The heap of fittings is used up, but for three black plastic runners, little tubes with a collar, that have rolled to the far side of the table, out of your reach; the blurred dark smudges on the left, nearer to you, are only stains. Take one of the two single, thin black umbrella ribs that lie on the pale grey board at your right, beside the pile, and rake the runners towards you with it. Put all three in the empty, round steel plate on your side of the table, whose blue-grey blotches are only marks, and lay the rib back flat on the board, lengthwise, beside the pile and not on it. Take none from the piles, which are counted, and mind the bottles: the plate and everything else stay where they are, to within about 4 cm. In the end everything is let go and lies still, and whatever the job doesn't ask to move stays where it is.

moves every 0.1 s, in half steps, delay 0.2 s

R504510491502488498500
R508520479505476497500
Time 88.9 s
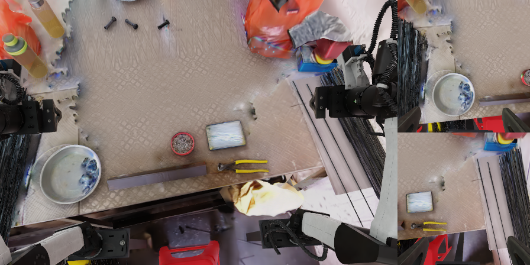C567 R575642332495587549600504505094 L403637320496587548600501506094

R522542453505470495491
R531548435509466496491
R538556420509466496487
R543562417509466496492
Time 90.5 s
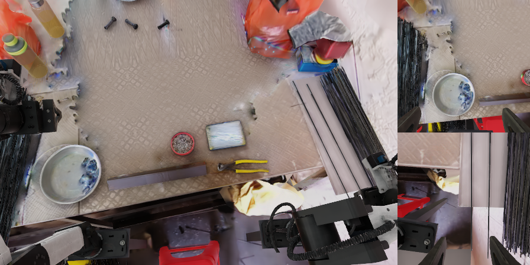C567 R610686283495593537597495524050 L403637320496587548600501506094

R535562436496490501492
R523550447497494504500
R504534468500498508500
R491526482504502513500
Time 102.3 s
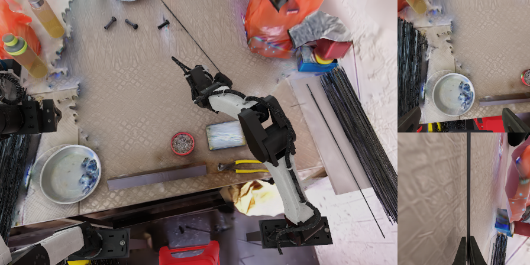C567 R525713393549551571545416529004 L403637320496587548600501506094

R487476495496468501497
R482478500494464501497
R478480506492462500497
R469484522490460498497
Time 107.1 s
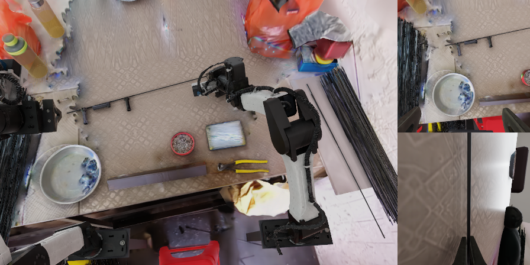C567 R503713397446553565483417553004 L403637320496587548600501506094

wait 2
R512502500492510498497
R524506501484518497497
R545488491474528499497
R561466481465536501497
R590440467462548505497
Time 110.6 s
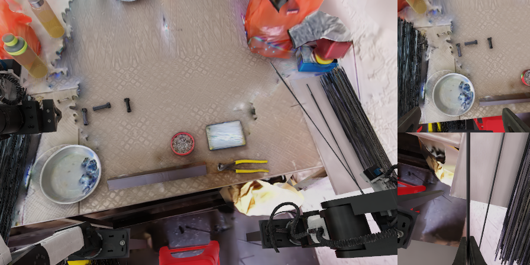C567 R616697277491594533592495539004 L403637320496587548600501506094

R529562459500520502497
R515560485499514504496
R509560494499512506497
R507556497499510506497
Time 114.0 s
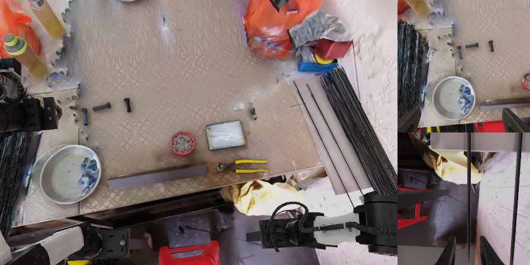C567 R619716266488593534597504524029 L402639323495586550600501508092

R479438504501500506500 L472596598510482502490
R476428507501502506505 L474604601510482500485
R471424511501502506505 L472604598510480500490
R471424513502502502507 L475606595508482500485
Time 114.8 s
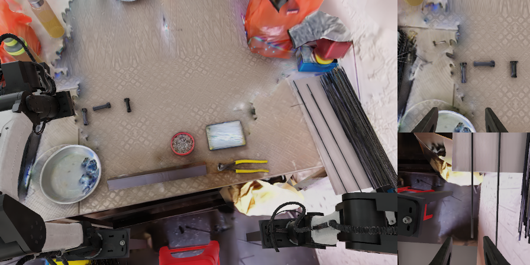C567 R617698267487593533597505524037 L395674346490588547598500522053

R497484505 L491570537498492500495
R495488505 L498556522496494499500
R495490503 L502548509492498498500
R495490503 L504534501494498501500
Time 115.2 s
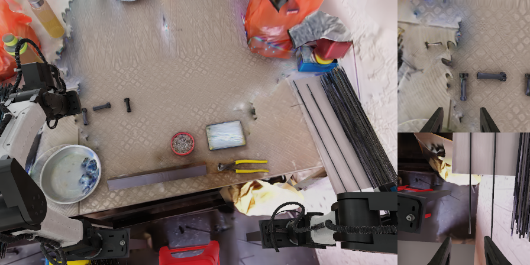C567 R617696268488594533597503525039 L394687353489589544597499526043

R495490503 L502524498
R497490504 L502516498
R498494502 L502516498
L502516498
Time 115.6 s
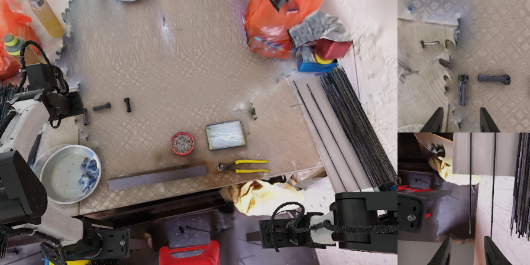C567 R617695268489594533597502525039 L394691354489590543597499526043

L503516496
L503514496
L501512496
L498506500
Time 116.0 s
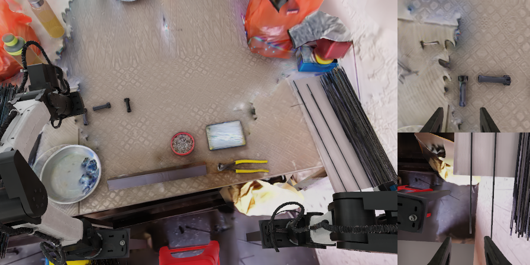C567 R616694268489594533597502525039 L394691354489590542597500526043

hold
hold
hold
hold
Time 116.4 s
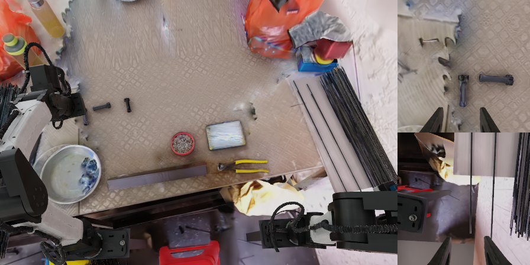C567 R616694268489594533597502525039 L394693354488590541596500527043

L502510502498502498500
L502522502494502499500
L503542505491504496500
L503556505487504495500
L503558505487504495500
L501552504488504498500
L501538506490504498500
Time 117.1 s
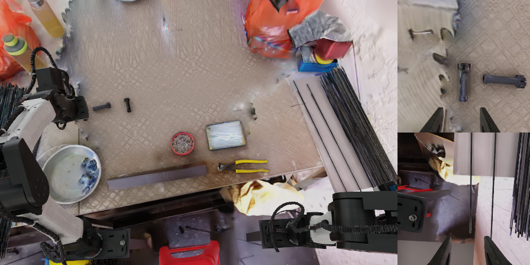C567 R616694268489594533597502525039 L394701353490593535596501527043

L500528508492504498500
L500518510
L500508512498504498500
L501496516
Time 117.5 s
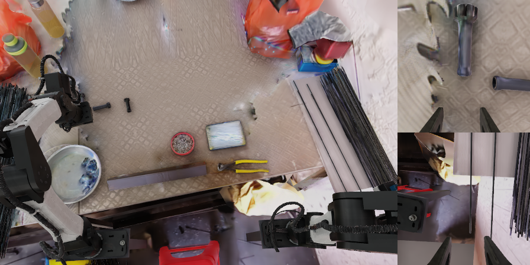C567 R616694268489594533597502525039 L394711352491596527596501527043

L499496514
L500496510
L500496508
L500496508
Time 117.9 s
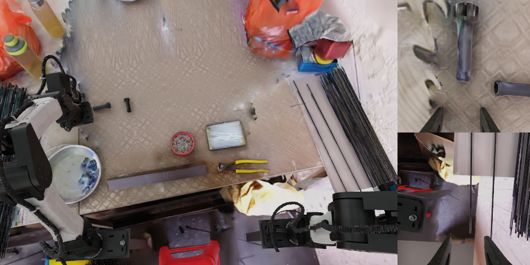C567 R616694268489594533597502525039 L394711353492596527596501527043

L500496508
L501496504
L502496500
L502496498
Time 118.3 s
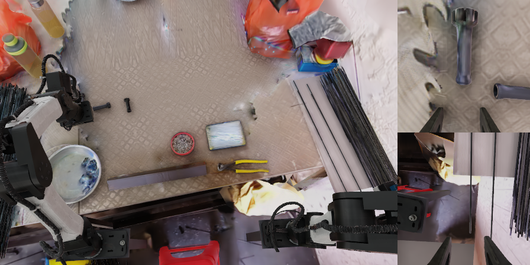C567 R616694268489594533597502525039 L394711353491596527596501526043

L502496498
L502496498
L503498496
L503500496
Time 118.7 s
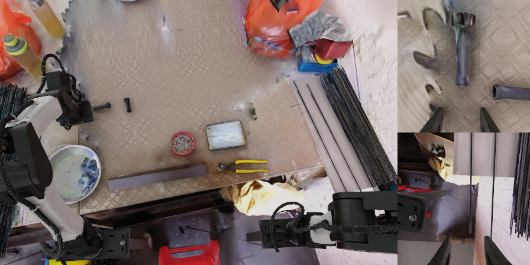C567 R616694268489594533597502525039 L394711354491596528597501525043

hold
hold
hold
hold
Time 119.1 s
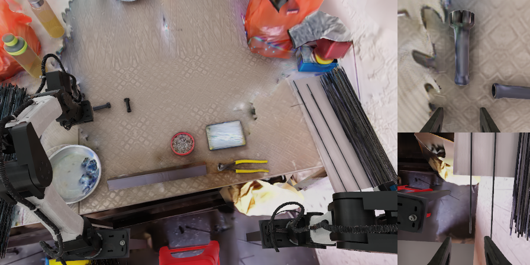C567 R616694268489594533597502525039 L394711354492596527597501525043

hold
L500490492496498499500
L501482484490498498500
L498468498490498498500
L495458513492498498500
L484468548498496500500
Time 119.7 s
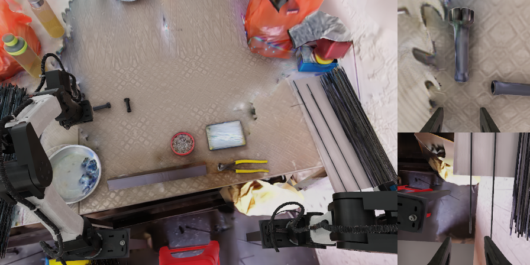C567 R616694268489594533597502525039 L394710353493597525597501525043

L476488571500496500500
L476518569502496500500
L482532558504496501500
L487536532
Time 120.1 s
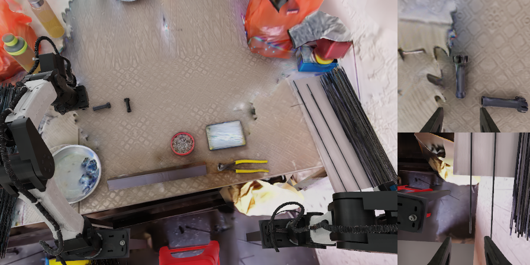C567 R616694268489594533597502525039 L392703364492596528597501525043

L489534522
L491528515504496501500
L494524511502496500500
L494518509
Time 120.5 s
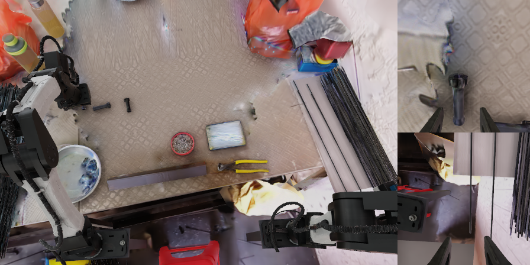C567 R616694268489594533597502525039 L391709368493596526597501525043

L492514509
L494510509
L494506509
L492504511504496501500
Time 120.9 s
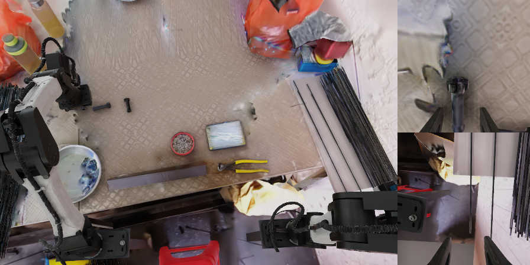C567 R616694268489594533597502525039 L391710368493597525597501525043

L494506509
L494504509
L495502507
L495500505
L495500503
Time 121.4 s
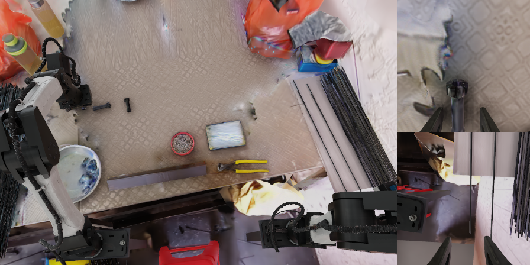C567 R616694268489594533597502525039 L391711369493596526597501525043

L496500499
hold
hold
hold
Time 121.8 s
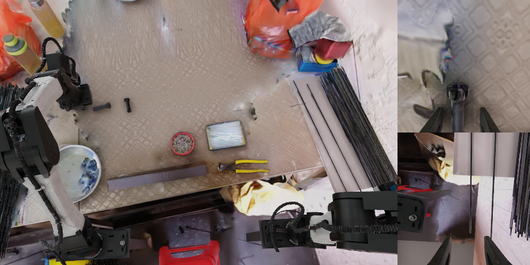C567 R616694268489594533597502525039 L391711369492596527596500526043

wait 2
L498500500500500502460
L498500500500500502460
L500500500500500502480
L500500498500502500487
L502500498500502500487
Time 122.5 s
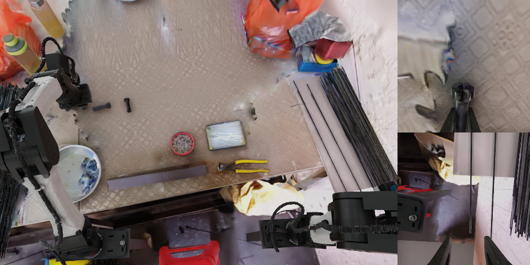C567 R616694268489594533597502525039 L390711369492596527596501527014

L502500498500502500487
L500478500508502502490
L499456504516502503490
L500424492521502506490
L498392479527500507490
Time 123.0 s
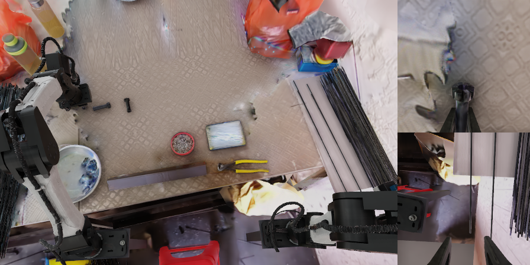C567 R616694268489594533597502525039 L390711369492596528596501527014

L498384438523498507490
L497392404518496504490
L497430361504494501490
L499464339492494498490
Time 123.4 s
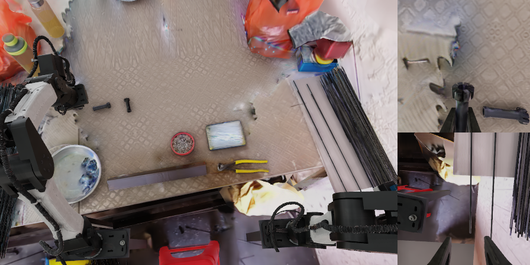C567 R616694268489594533597502525039 L391701363490593535596500528014

L506484328487496495490
L511490323483500495490
L512488325485500493490
L513486329485500493490
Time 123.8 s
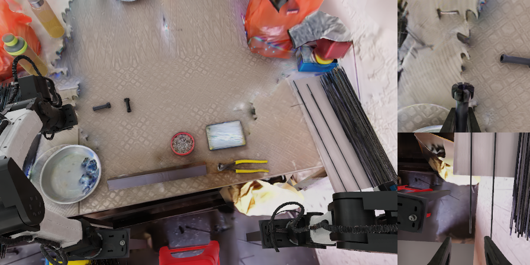C567 R616694268489594533597502525039 L389695338488594532594501534014

L508492357493500496490
L505502385498500498490
L503524423504502501490
L501542453506502501490
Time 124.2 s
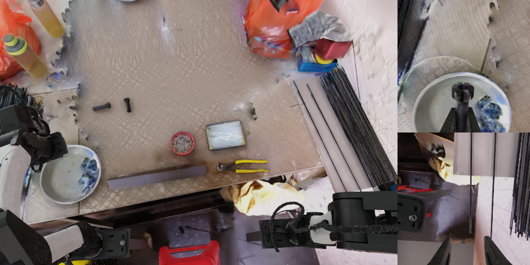C567 R616694268489594533597502525039 L387692315486595528592502539014

L504552478506504501490
L501552494508504502490
L504542501508504502490
L506540499506504499490
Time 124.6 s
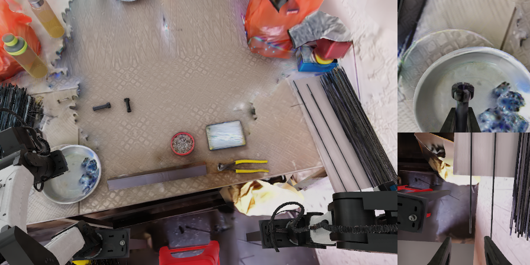C567 R616694268489594533597502525039 L386700305486595526591503541014

L509532498503504496490
L509528494
L511522494501504496490
L514518491499504496490
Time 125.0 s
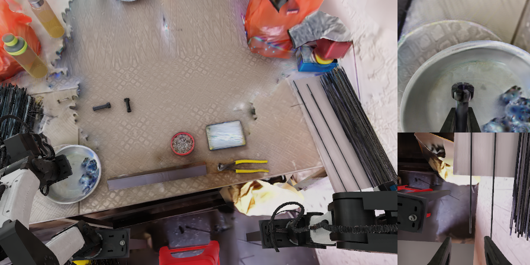C567 R616694268489594533597502525039 L386706304485595526591502542014

L512514492499504496490
L511510494499504496490
L511508494499504496490
L511508494
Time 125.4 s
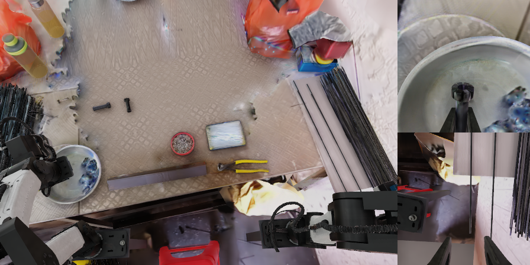C567 R616694268489594533597502525039 L387707303486596526591502542014

L511506494
L511506494
L511506496
L507502497
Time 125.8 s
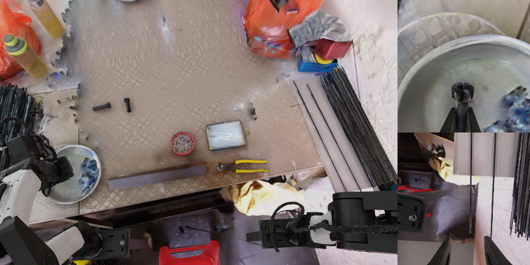C567 R616694268489594533597502525039 L387708303486596525591502542014

L504500499
hold
hold
hold
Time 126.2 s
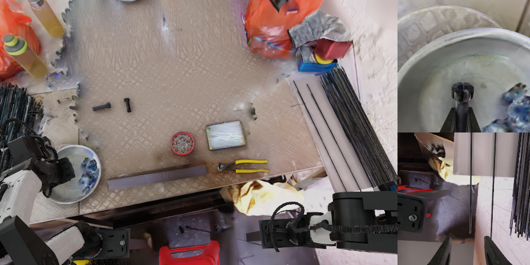C567 R616694268489594533597502525039 L388709302488596525591501540014

L500496502
L500496502502500500514
L498496502502500500514
L500498500502500500512
hold
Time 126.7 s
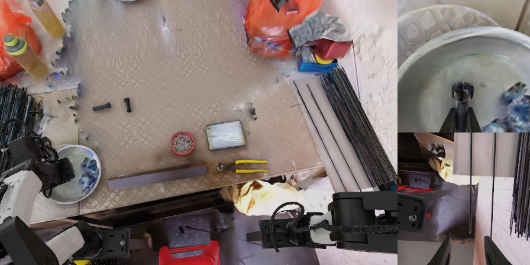C567 R616694268489594533597502525039 L388709302488596525592500540020

hold
hold
L507486483491498496500
L519470465482494490500
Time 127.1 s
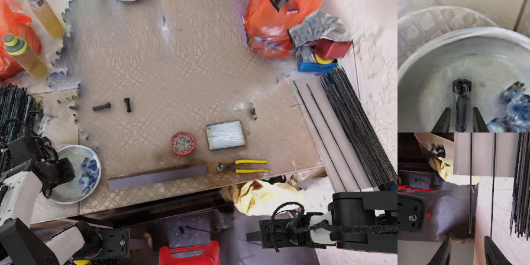C567 R616694268489594533597502525039 L388708302488596526592500540026

L515434487487490493500
L506402513496484499500
L518406575511484506500
L539424620519488508500
L568460638517494505506
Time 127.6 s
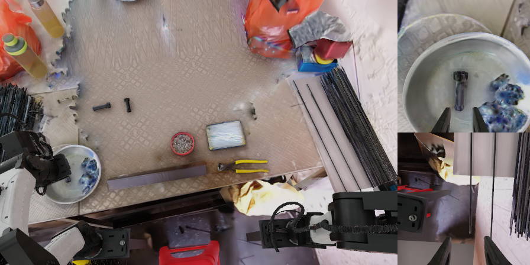C567 R616694268489594533597502525039 L389699304489596525591499543026

L576484643514496503506
L579494646514498503506
L580490651514500503500
L580488651515500505500
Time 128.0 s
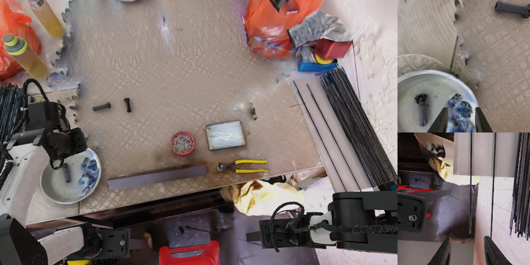C567 R616694268489594533597502525039 L403693324491594532593497536032

L583490649513502505500
L577494634511502504500
L570498620509502504500
L556500597507500505505
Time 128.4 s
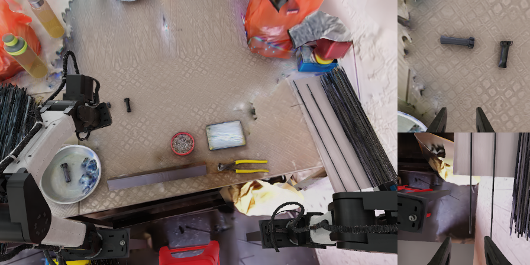C567 R616694268489594533597502525039 L418693346494593537596495529034

L549500583507500505505
L536502564505500505500
L527504550503500505500
L514506533
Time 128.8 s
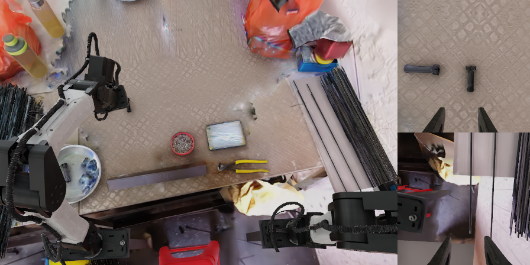C567 R616694268489594533597502525039 L428692360496591541597494524039

L508506522501496504500
L506508513499496506500
L504508511499496506500
L504508511499496506500
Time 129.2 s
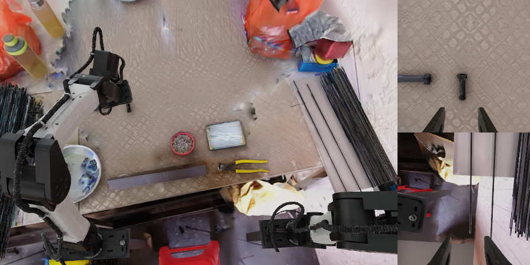C567 R616694268489594533597502525039 L430692364497591542597493523039

L504508511499496506500
L502508509
L500506502
hold
hold
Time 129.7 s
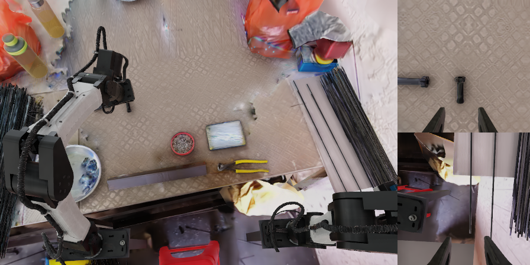C567 R616694268489594533597502525039 L431693366495591542597495524039

hold
hold
hold
L501514496494498499500
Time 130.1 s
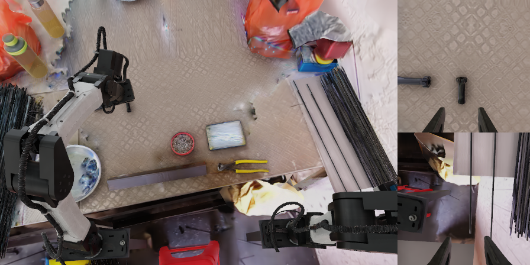C567 R616694268489594533597502525039 L431693366493591542597496525039

L501528494490498500500
L503548496486496499500
L502562498482496500500
L504562501484498501500
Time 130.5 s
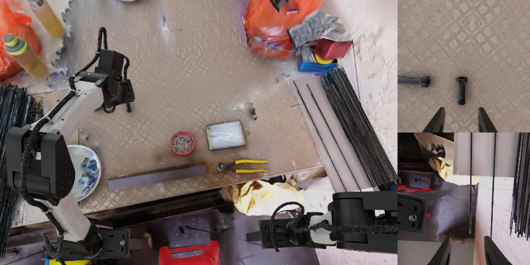C567 R616694268489594533597502525039 L431695366493592539597496526039

L504558503487500502500
L502548498490502500500
L502540500492502500500
L502530502
